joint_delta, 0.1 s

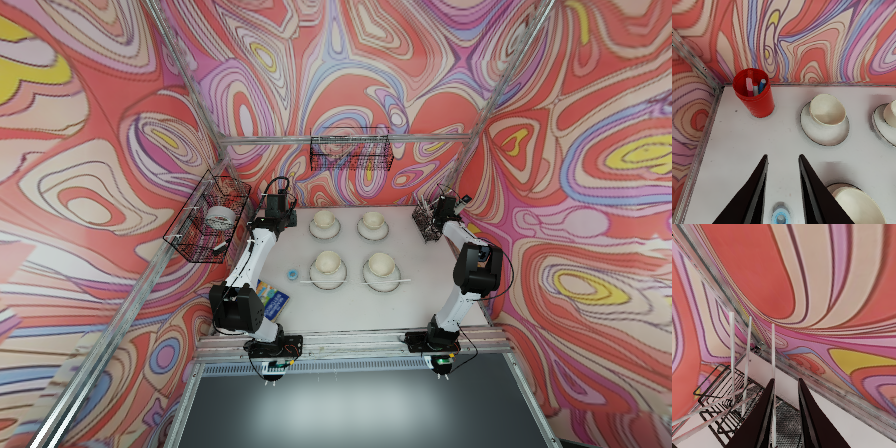R joints -11 108 82 -3 37 30, 503 -505 207, 57 -72 -40, -82 -54 -18, 24. L joints -7 88 84 -36 -6 -5, 447 271 264, 77 1 -64, 1 -100 0, 30. Camera -125 76 882, 64 -2 -76, -3 -100 0

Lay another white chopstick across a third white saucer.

R501512515546486494501 L500500500500500500501
